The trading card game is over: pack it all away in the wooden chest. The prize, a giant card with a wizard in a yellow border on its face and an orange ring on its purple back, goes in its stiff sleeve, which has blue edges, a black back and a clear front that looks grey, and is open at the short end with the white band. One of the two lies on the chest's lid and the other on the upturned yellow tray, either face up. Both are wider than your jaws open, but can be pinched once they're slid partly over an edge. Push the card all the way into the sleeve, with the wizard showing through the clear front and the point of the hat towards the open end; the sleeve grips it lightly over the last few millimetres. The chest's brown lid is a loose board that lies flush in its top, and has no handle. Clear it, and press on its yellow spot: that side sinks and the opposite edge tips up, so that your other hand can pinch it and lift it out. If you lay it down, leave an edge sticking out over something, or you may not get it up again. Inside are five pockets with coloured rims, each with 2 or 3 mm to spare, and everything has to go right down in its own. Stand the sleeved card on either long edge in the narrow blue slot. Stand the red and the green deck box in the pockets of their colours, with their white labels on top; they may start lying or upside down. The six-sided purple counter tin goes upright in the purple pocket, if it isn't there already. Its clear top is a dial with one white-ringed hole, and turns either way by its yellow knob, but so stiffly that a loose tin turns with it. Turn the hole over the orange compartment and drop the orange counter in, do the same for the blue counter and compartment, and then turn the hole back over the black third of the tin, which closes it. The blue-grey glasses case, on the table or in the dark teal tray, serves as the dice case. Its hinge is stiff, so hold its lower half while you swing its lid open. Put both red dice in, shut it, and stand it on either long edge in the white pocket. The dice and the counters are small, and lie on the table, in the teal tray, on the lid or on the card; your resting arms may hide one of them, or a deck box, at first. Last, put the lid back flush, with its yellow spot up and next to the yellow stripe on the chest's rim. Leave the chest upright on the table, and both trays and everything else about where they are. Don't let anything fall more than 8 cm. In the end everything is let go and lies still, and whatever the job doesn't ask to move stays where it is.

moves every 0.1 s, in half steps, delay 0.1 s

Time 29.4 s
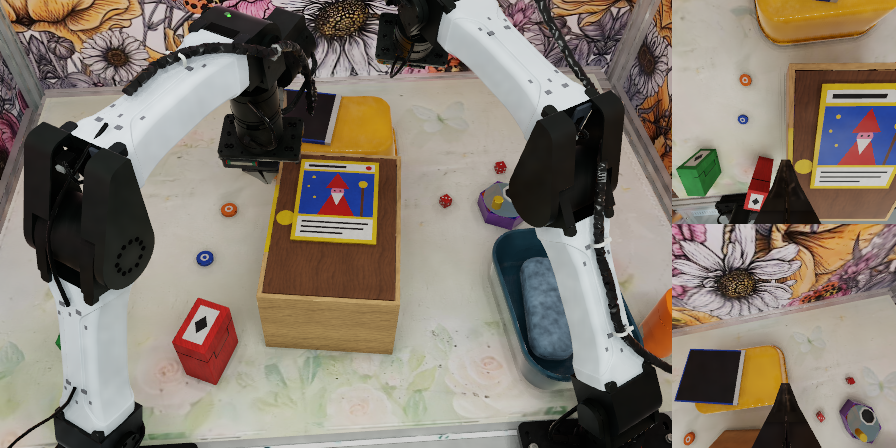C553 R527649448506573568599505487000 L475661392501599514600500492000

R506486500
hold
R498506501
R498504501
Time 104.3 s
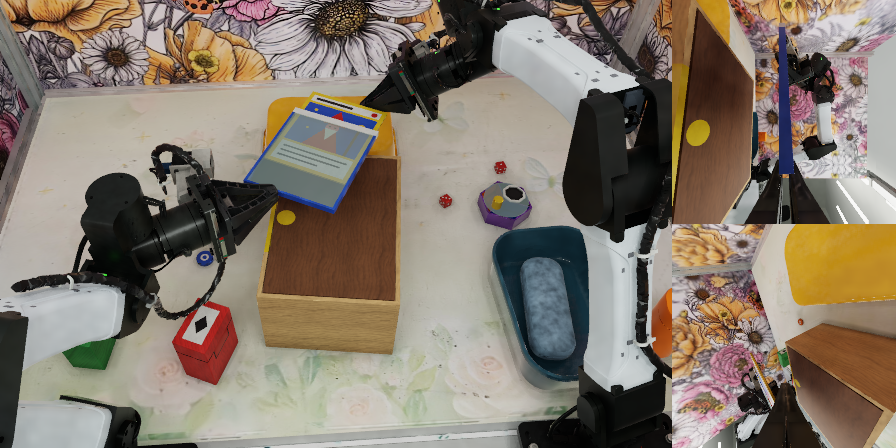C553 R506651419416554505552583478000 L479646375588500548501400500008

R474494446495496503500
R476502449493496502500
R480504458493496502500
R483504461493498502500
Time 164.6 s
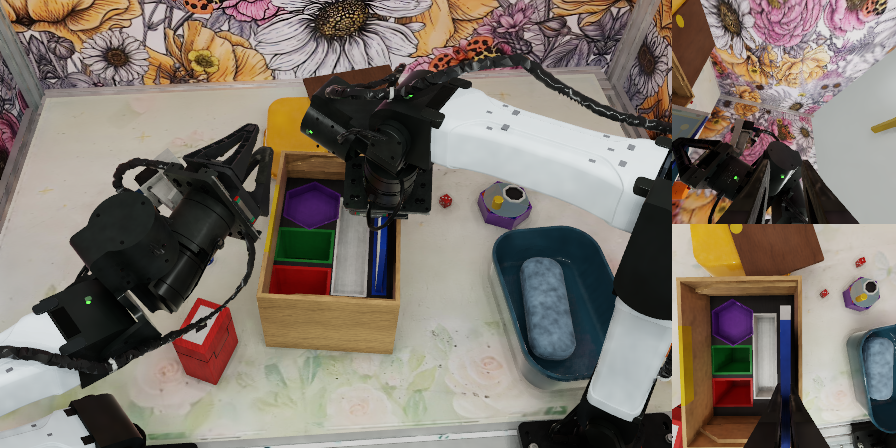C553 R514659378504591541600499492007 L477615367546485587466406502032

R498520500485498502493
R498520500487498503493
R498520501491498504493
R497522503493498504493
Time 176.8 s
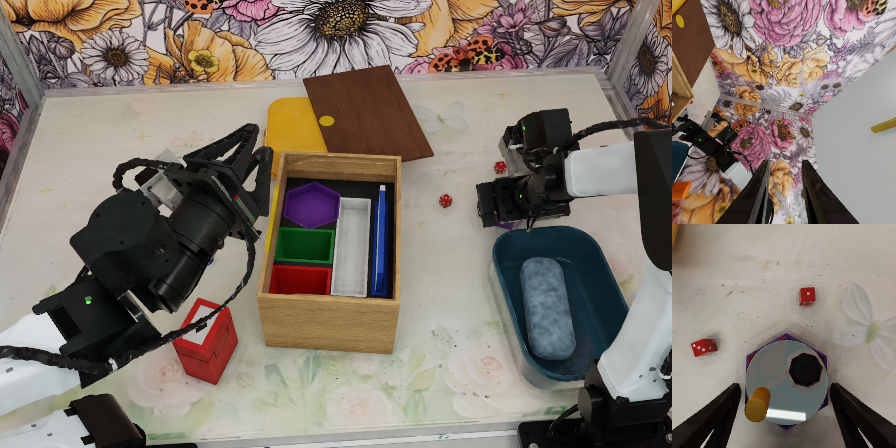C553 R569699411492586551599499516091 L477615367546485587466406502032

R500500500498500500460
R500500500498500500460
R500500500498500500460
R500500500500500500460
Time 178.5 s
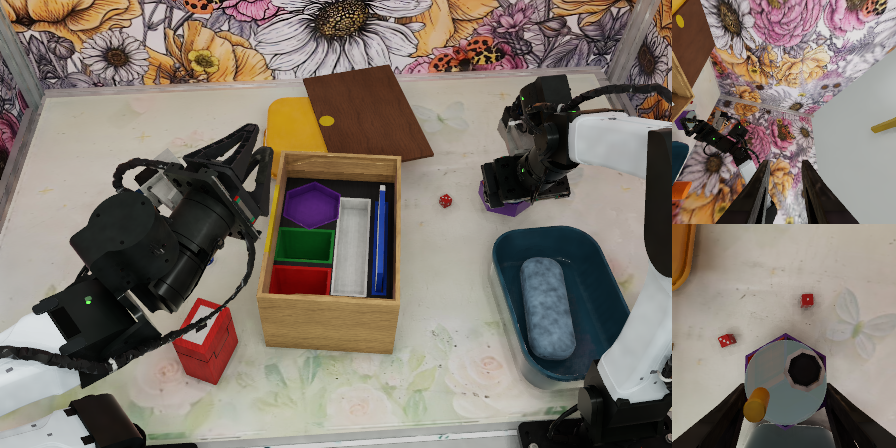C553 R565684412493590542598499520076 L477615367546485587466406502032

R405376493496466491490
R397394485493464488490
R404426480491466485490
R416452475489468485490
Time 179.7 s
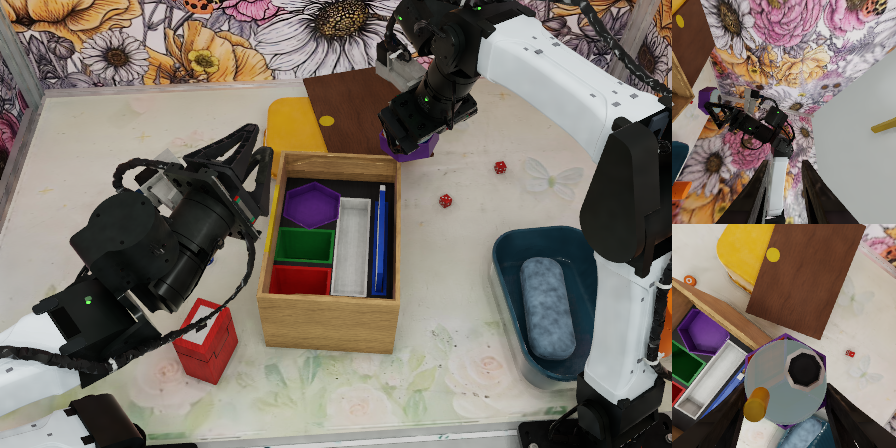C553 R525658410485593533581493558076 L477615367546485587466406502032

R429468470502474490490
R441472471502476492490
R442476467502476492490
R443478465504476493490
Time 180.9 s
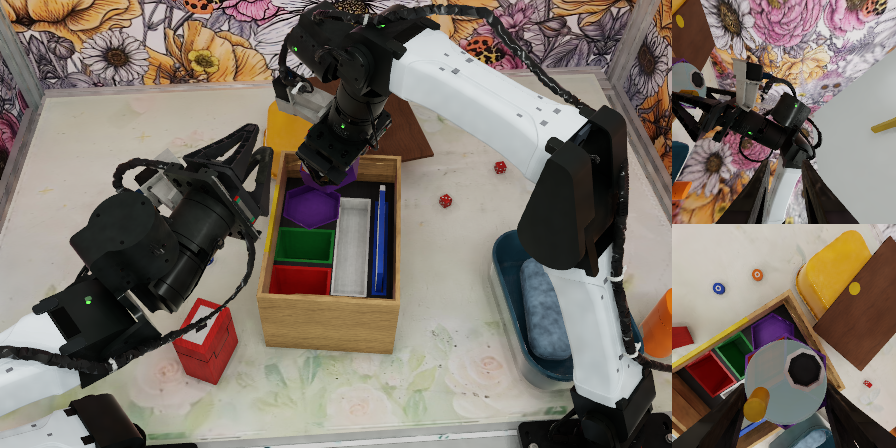C553 R497658397481594527558489581076 L477615367546485587466406502032

R481524503509494504490
R486518507511496505490
R488522505509496504490
R491500504511496505490
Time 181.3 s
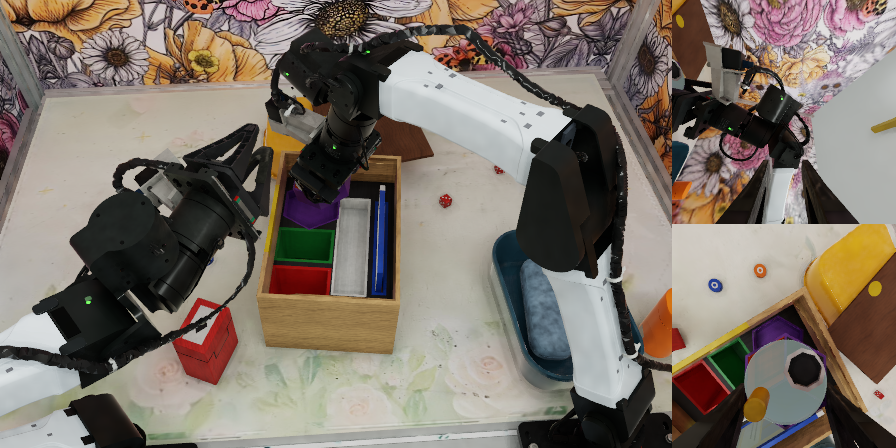C553 R495667396482595526557489582076 L477615367546485587466406502032

R486488507511496507490
R486486507511496507490
R489492503509496504490
R494498500508496502490
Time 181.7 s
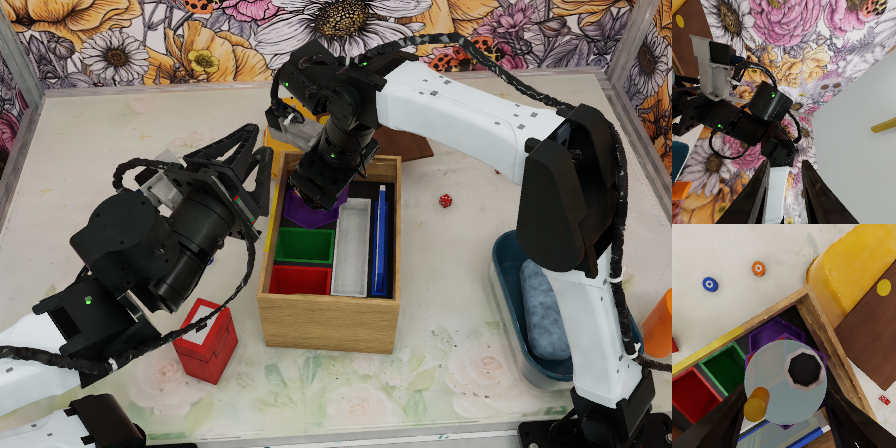C553 R494670397481594527557489581076 L477615367546485587466406502032

R494498499506496501490
R494498499506496501490
R494498499504496499490
R494498499504496499490
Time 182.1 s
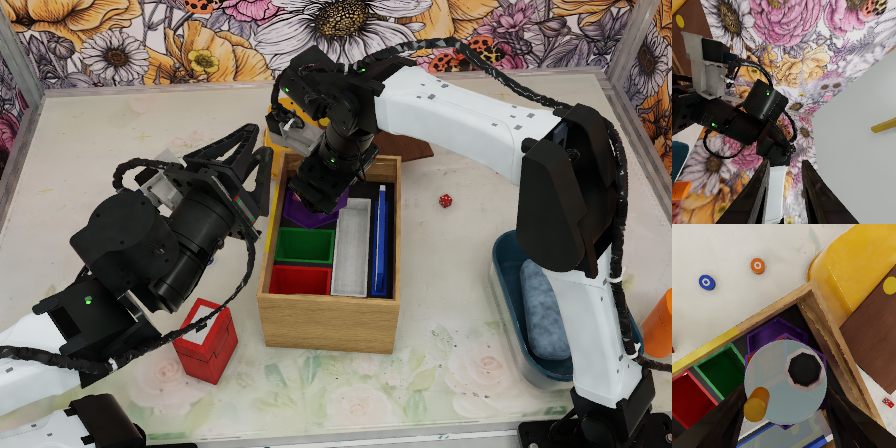C553 R494672397481595526557489581076 L477615367546485587466406502032

R494496499504496499490
R494496499504496499490
R494496499504496499490
R494494499504496499490
R494494499
R494494499
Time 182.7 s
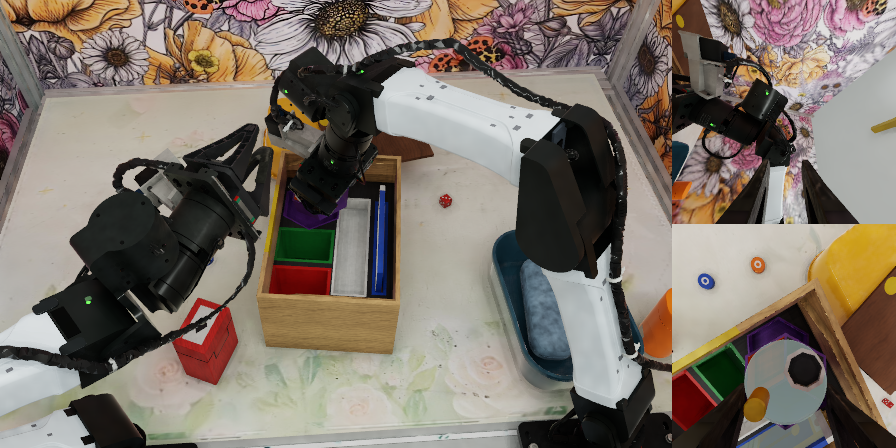C553 R494672396481595527556488582076 L477615367546485587466406502032

R498496501
R500496502
R500496502
hold
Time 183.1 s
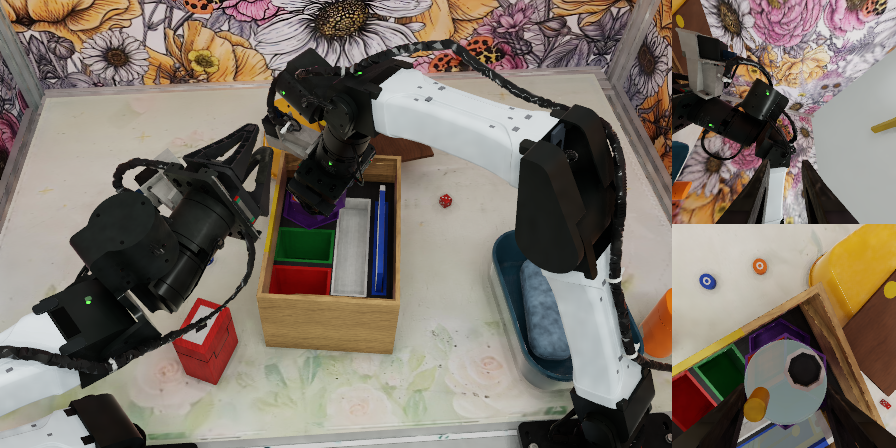C553 R493672396481594528555487582076 L477615367546485587466406502032

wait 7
R500500500
R498504500
R498510501
R496516501
R496520499
R497526497
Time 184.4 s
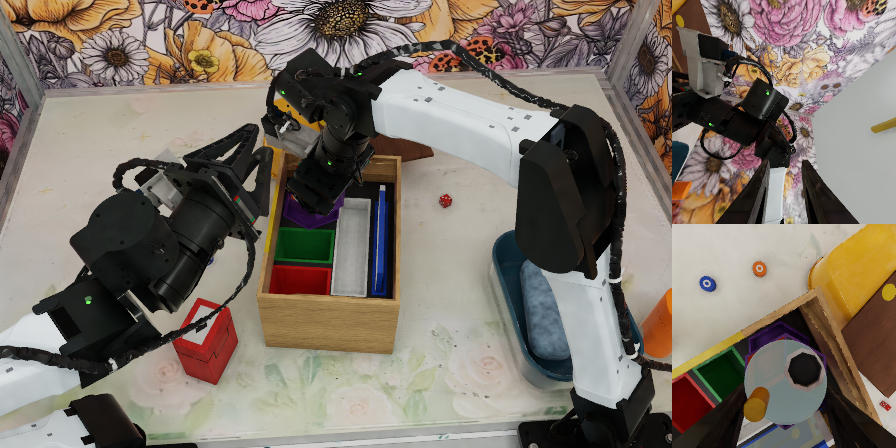C553 R493673397481594528555487582076 L477615367546485587466406502032

R496528499
R496528499496500499490
R494526499
R495528497
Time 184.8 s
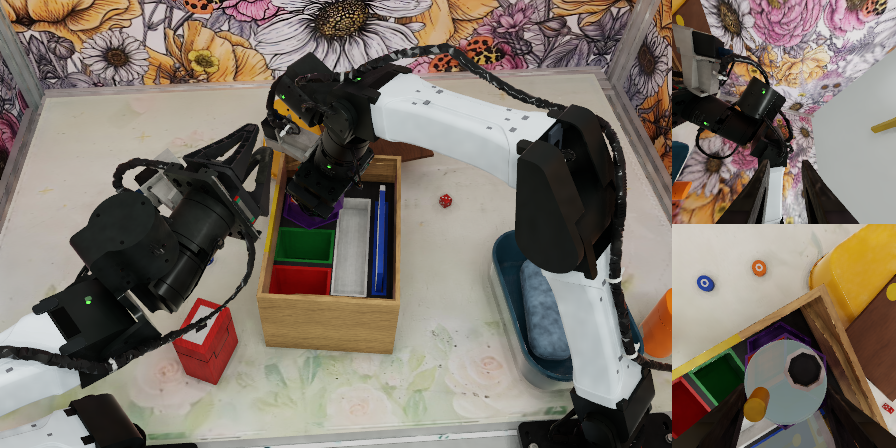C553 R493674397480594529555487582076 L477615367546485587466406502032

R497528497
R497526495
R499526496
R500526494
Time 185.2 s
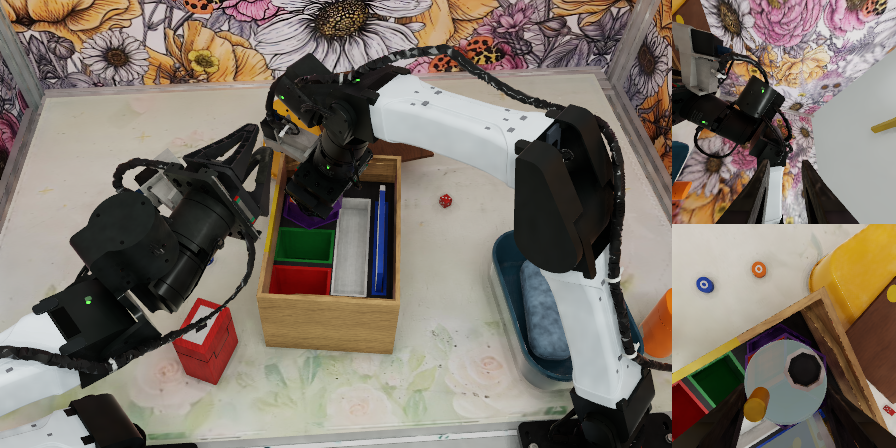C553 R492674398480594529555487582076 L477615367546485587466406502032

R500524494495500497490
R500520494
R499512496
R499504496
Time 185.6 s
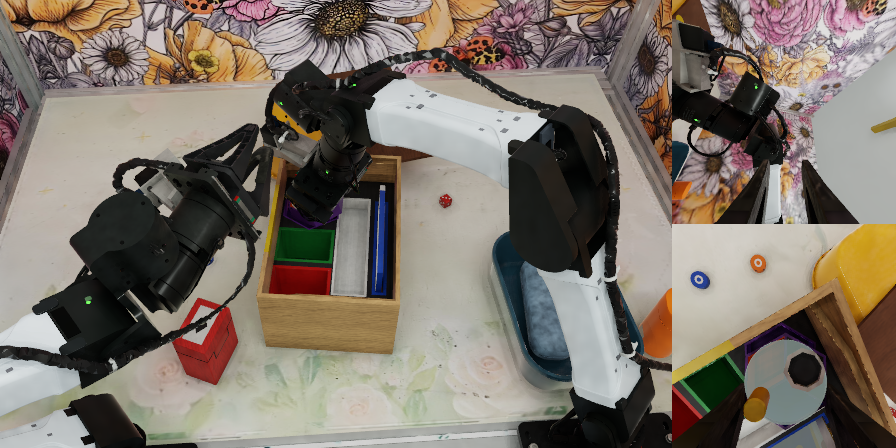C553 R492677397481594527555487582076 L477615367546485587466406502032

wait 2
R496498499
R496498501
R489500501
R483500504
R483498504
R483498504
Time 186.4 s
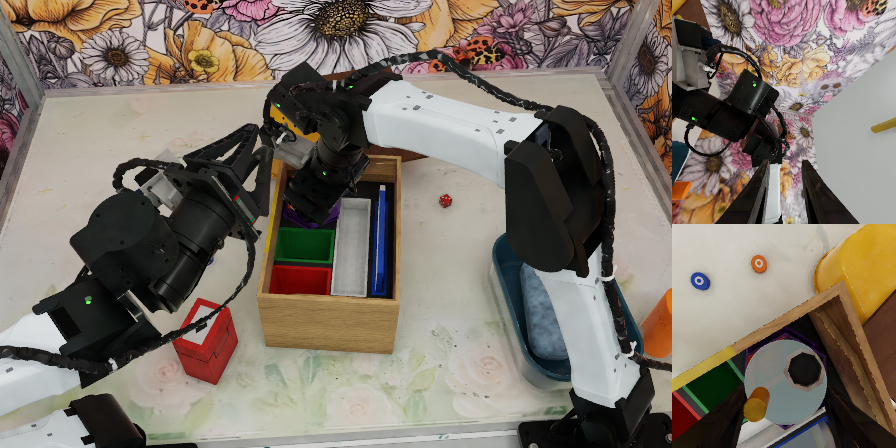C553 R491678397481594527555487582076 L477615367546485587466406502032

R486498505
R489496503
R486494505
R484492504
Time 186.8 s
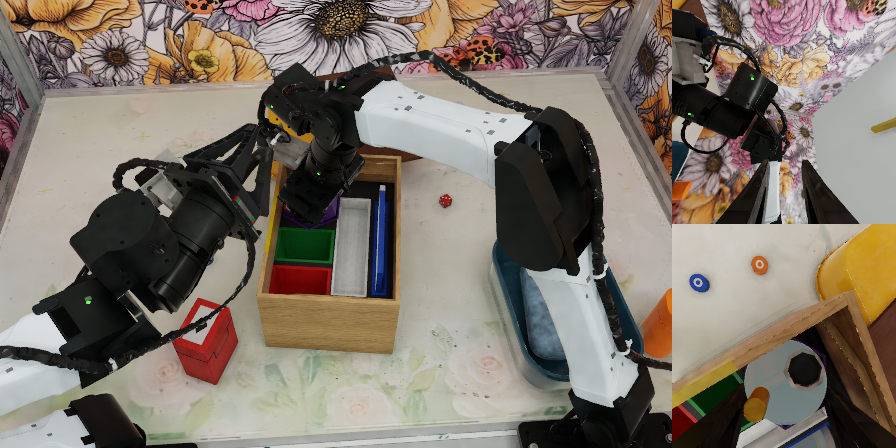C553 R490679398483595527555487582076 L477615367546485587466406502032

R484492504
R484492504
R484492504
R484492504
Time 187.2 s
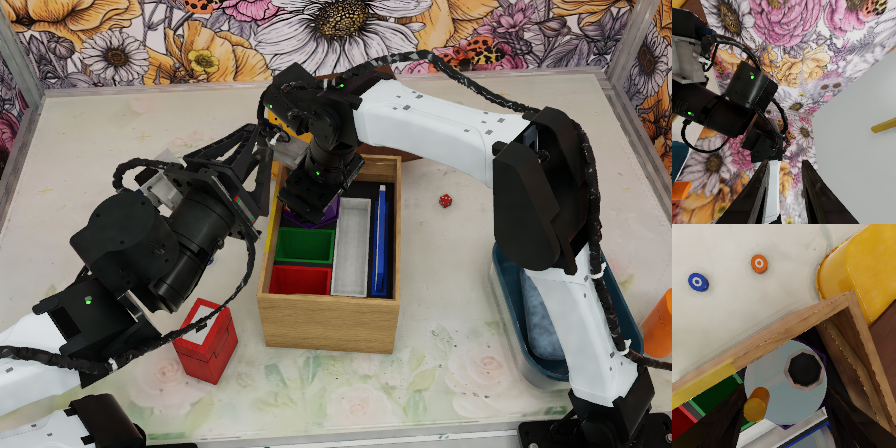C553 R490679398483595526555487582076 L477615367546485587466406502032

R484492504
R484492504503500505490
R484492504502500507490
R484492504502500507490
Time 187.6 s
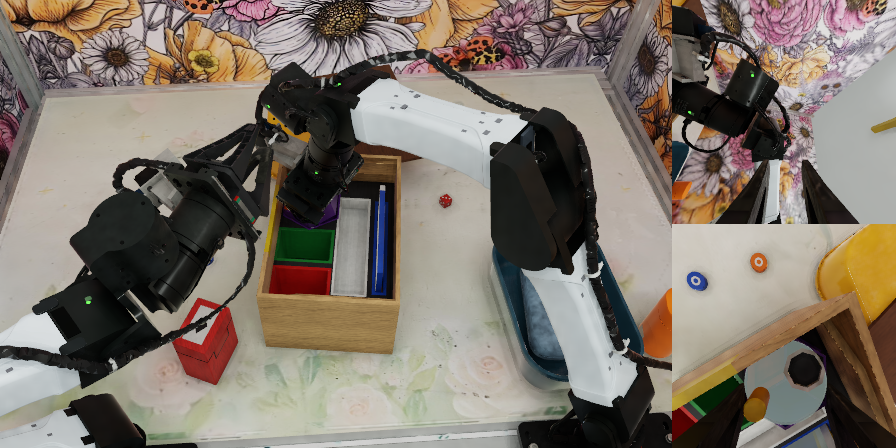C553 R490679398485595526555487582076 L477615367546485587466406502032

R484492504502500507490
R486492505502500507490
R480492507505498512490
R475490510506498518490
R471490509505498520490
R470492511507498529490
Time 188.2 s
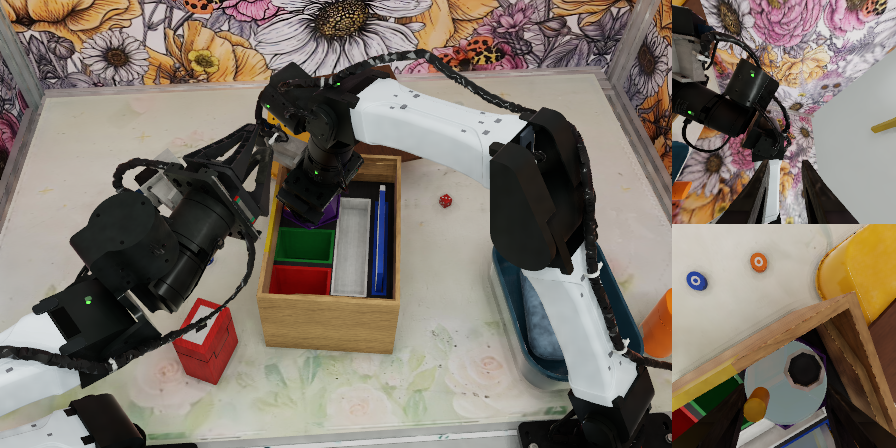C553 R490679398485595526555487582076 L477615367546485587466406502032

R468492513507496537490
R468494513508496541490
R468492513506496543490
R470492511506496543490
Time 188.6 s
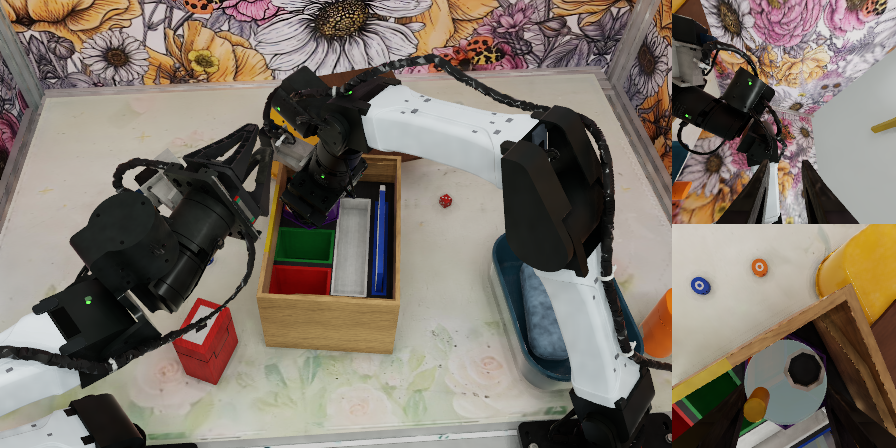C553 R490680398478593528557489582076 L477615367546485587466406502032

R475494510506496543490
R478496507501496539490
R482496506502498533490
R484494504502496525490
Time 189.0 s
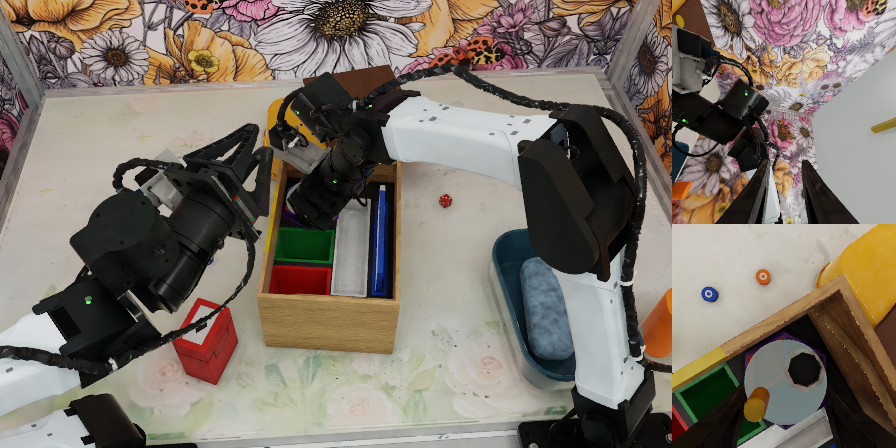C553 R491681398468590529557494582076 L477615367546485587466406502032

R487496503501496521490
R493498504500498516490
R495500503501498515490
R498502501501498513490
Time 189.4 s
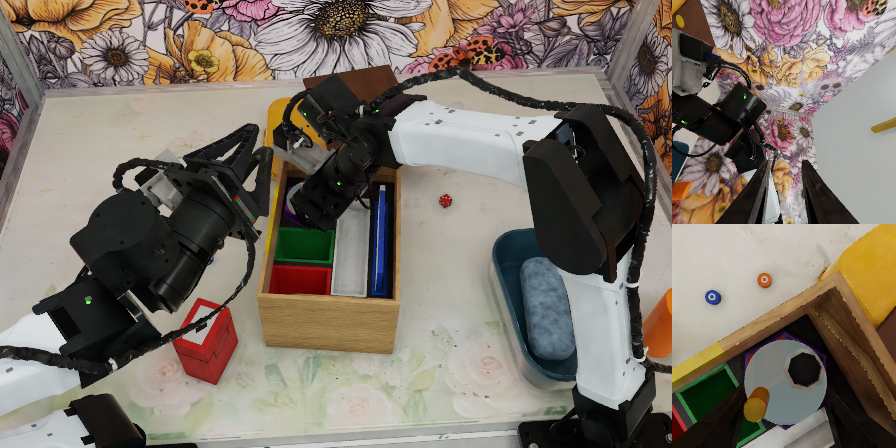C553 R491682398464589529558496582076 L477615367546485587466406502032

R502504500500498510490
R502504500500498510490
R502504500500498508490
R500504500500498508490
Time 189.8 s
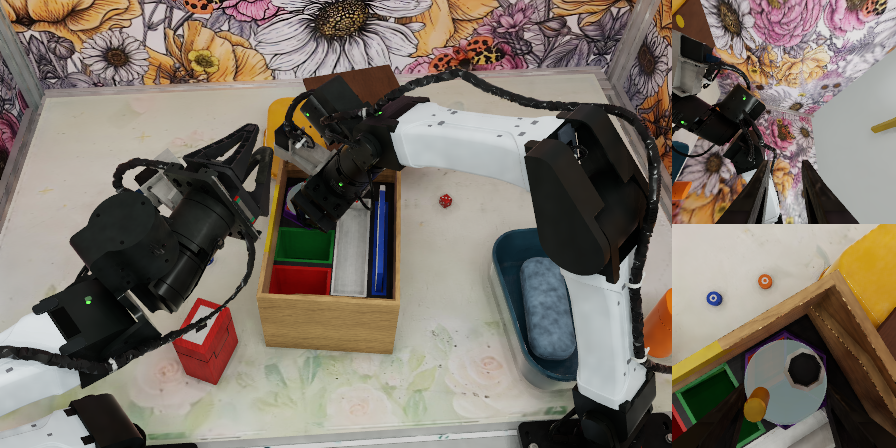C553 R491682398463588529558497582076 L477615367546485587466406502032

R502504500500498508490
R502502500500498508490
R500502500500498506490
R500502500500498506490
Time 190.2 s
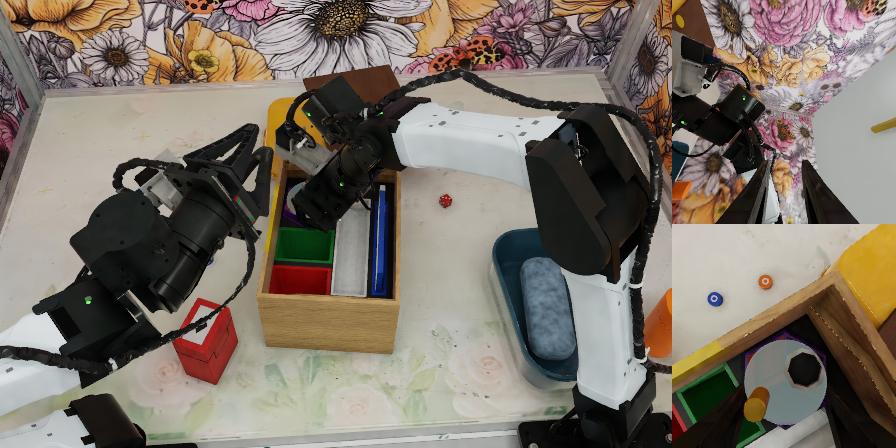C553 R491682398462588529558498582076 L477615367546485587466406502032

R502502500500498506490
R502502500500498506514
R502502500500498506509
R500502500500498506508
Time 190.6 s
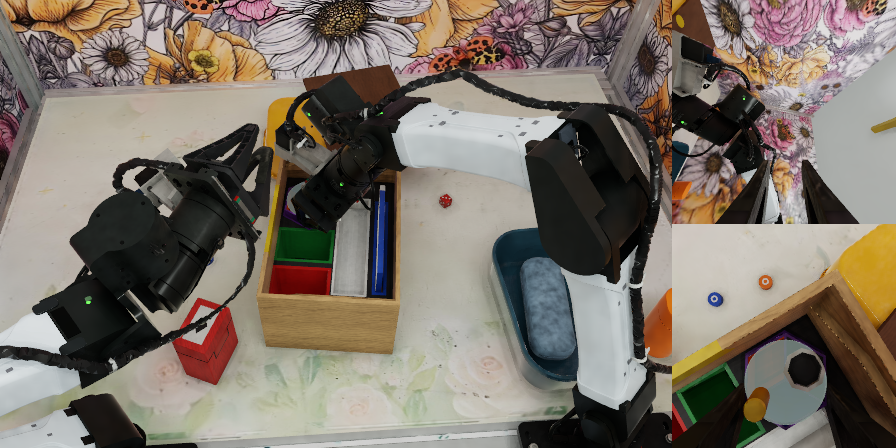C553 R489681398460587530557498582081 L477615367546485587466406502032

R518514494
R527518490494500492500
R527512492494502490500
R522504493496500493500
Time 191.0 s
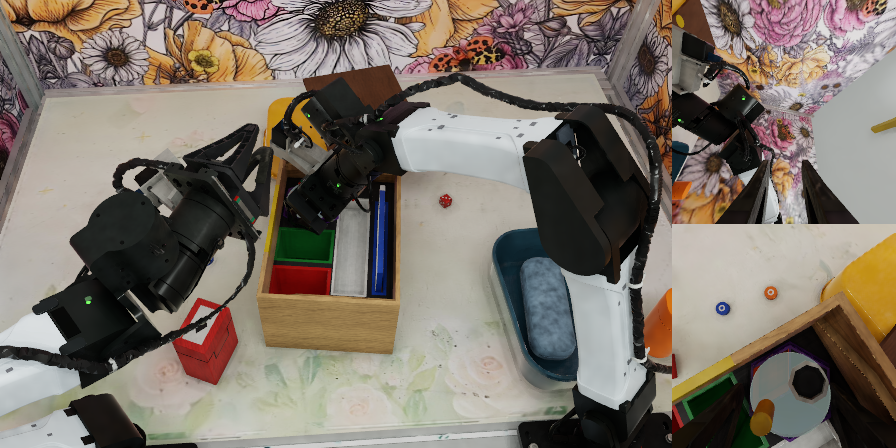C553 R488682398456585530556500583085 L477615367546485587466406502032

R518504492498500493500
R518504492496500493500
R516504492495502495500
R514502495
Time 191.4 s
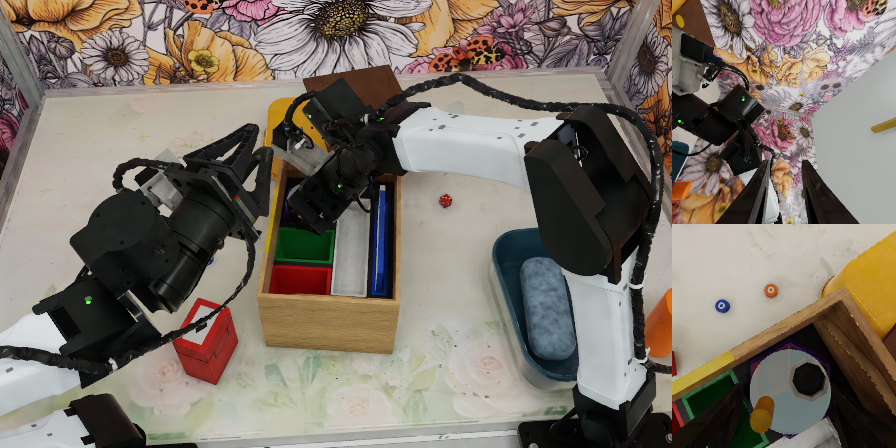C553 R489682398458586529556500583085 L477615367546485587466406502032

R509502498
R506502500
R504502501
hold
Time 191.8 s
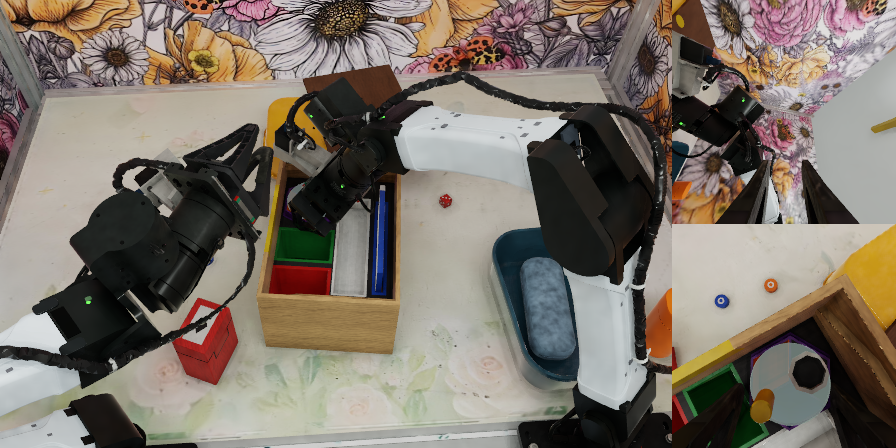C553 R490682397459587528556500583085 L477615367546485587466406502032

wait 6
R505498497499500498500 L495506497492494515500
R508494492497500495500 L491512496485490527500
R516472487494500492500 L484482498480484549500
R521450483492500490500 L478448499477482560500
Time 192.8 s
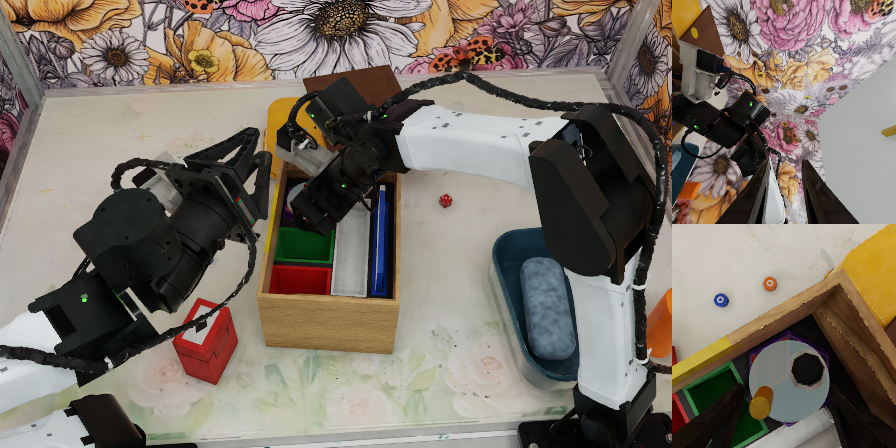C553 R491682396460588527557501582085 L477615367544494589474404506032

R524414477491502487500 L474444522473480574500
R524382479494504490500 L476474548465480584500
R515358481493510486500 L476530579453480591515
R512356476490516481500 L469556591446480592515
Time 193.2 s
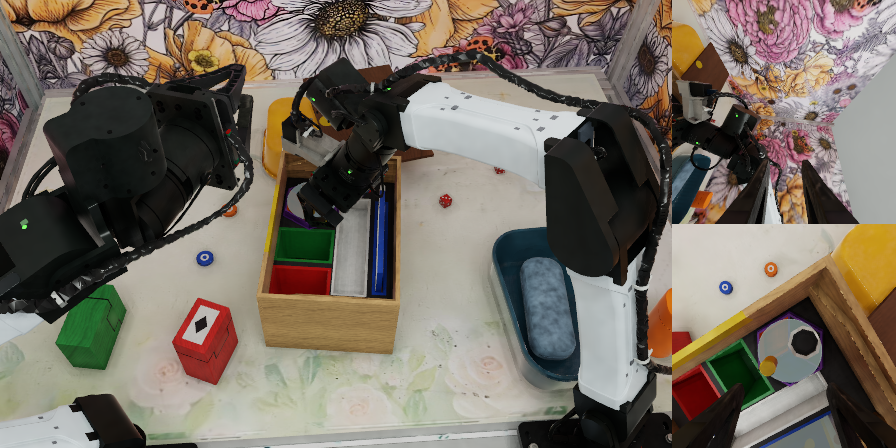C553 R495669393467592521559503581085 L474598374533513593501401514039

R493398480489518477500 L456570594442484583508
R483468479485516469500 L453576591440488574500
R472560481480510466460 L438580584441488562500
R470604488481504470460 L436586577439490553500
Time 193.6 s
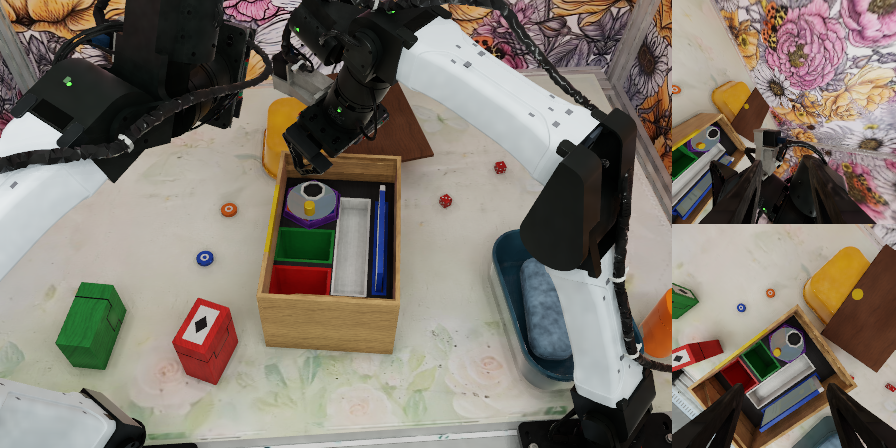C553 R492653394474594521566501575065 L468606395510546588531414542046

R479598495487502478464 L434602568439492547500
R479572503495498488484 L431606561439494538500
R481542501501496494492 L430614549440496533500
R481526501503494497500 L432614543442496527500
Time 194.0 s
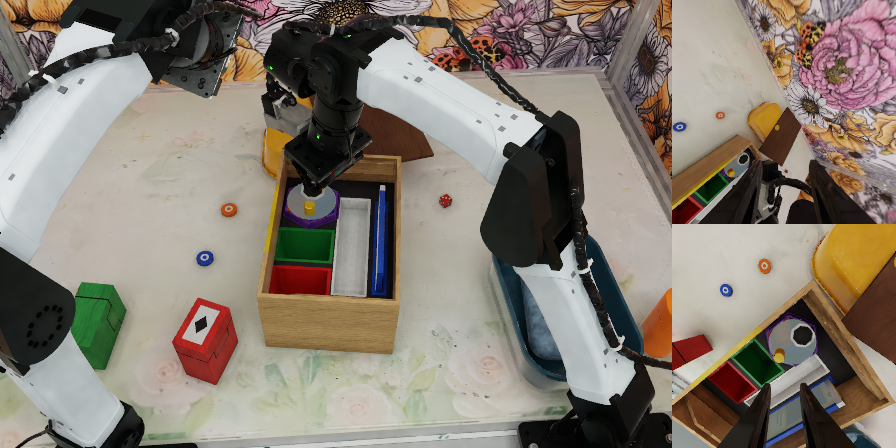C553 R492665392484598514568501573030 L458618408495567574540433563046

R479518503504494499500 L436620534445496523500
R476512504506494500500 L439624528446496519500
R476512504506494500500 L442630519447498514500
R476512504506494501500 L445632515450498512500
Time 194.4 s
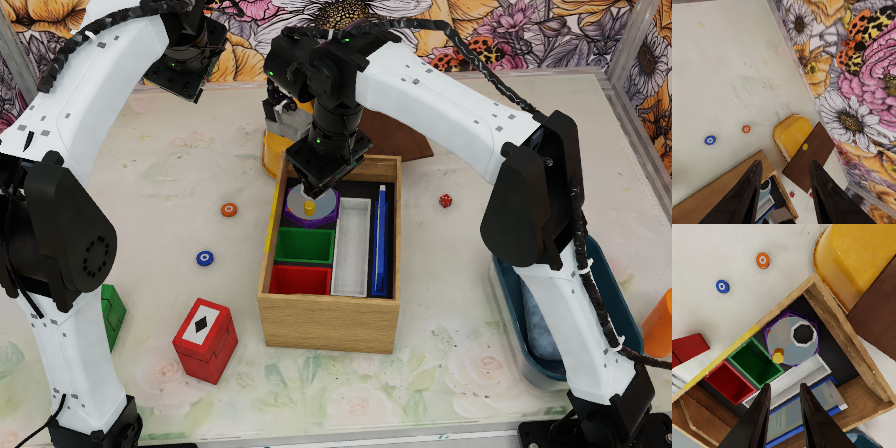C553 R492666392485598513568500573030 L446640419483584552541458581046

R477512502506494501500 L449634506452498509500
R479512503504496501500 L456636503455498507500
R487512503 L465640493457498506500
R493508504 L468648486460498504500
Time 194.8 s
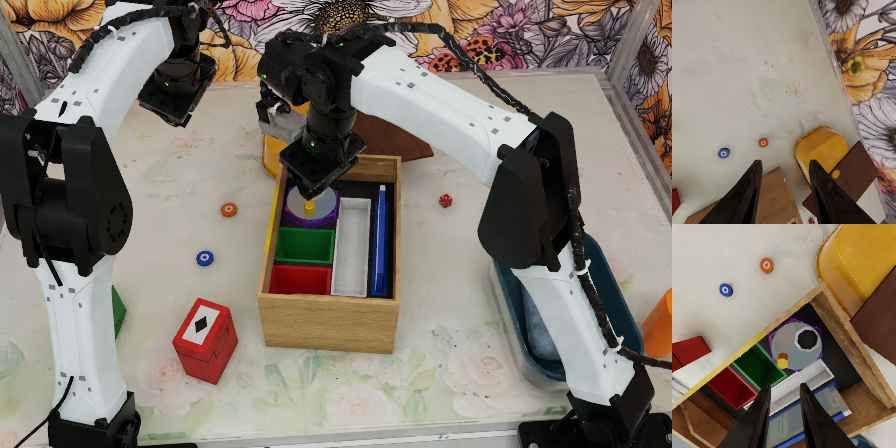C553 R490668392485598514567500574030 L438660423479592534540476589046

R497498505 L474652471460500504500
R499490504 L478650464462500503500
R497488503 L483620461466500504500
R500490502 L487590460472500503500
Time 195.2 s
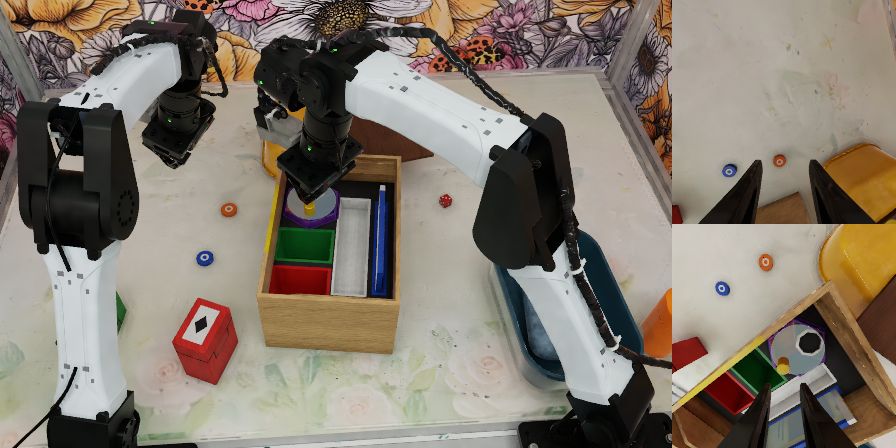C553 R489669392486598514567499574030 L435679420478596520539490592046

R500490502 L492552467481500503500
R500494500 L493532469483500504500
R502494500 L492522473485500502500
R502498499 L492520473485500502500
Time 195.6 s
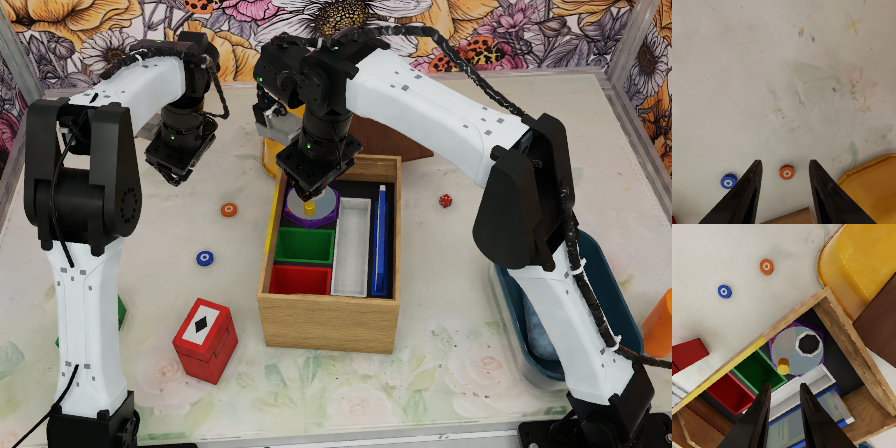C553 R489668393485598515567499574030 L435686419478596516539494592046

L493520471485500502500
L493520471484500504500
L493520471484500504500
L494518476487500503500
L494510482491500502500
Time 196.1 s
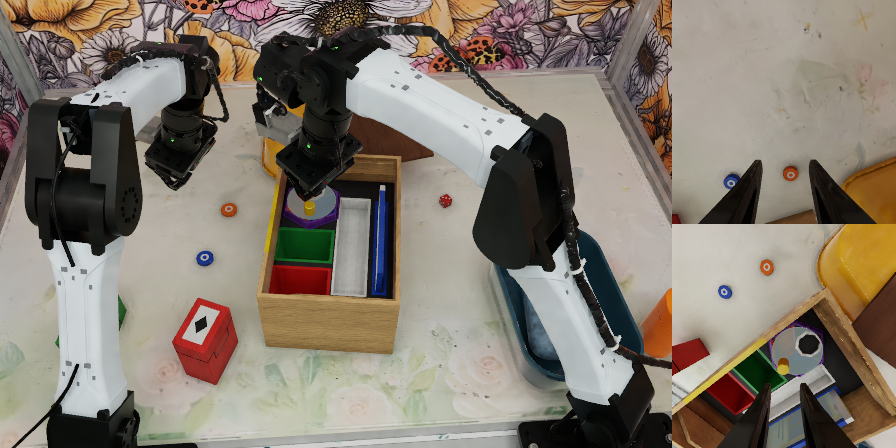C553 R489668393485598515567499574030 L434688417477597512539498592046

L496502491
L497498497
L500498500
hold
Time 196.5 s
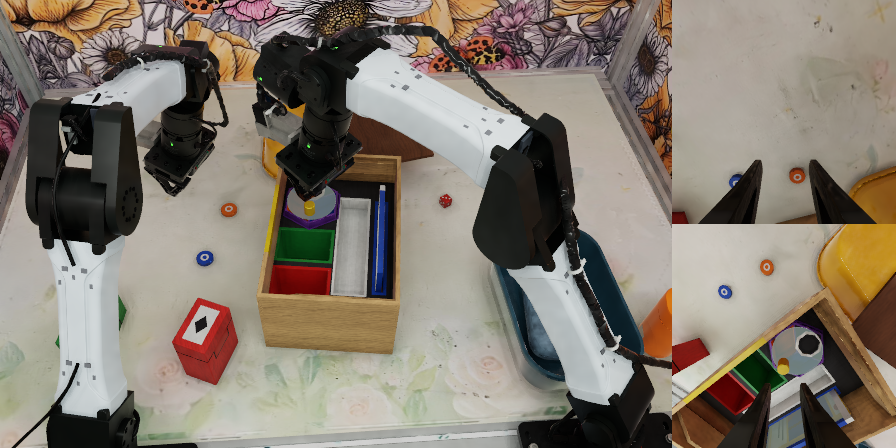C553 R489668393485598515567499574030 L434688416477597510539500592046

hold
hold
hold
hold
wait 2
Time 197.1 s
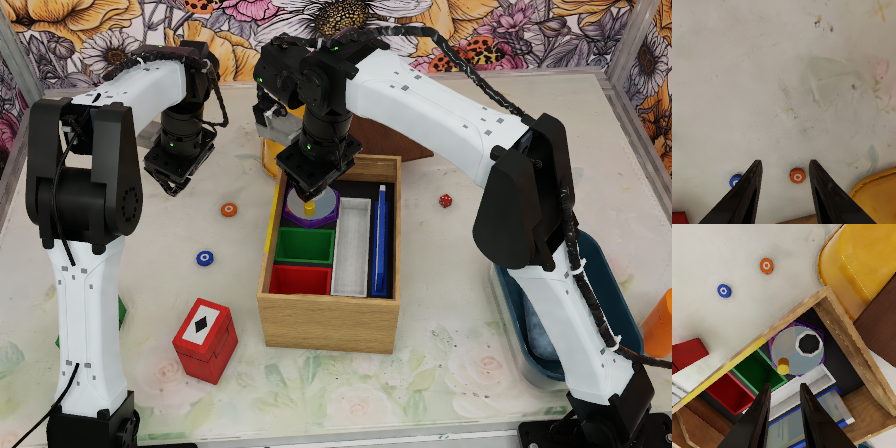C553 R489668393485598515567499574030 L434688416477597510539500592046

hold
R495504503501500502500
R490510508505500505500
R487522509505500505500
R483522512506500508500
R480514514508500508500
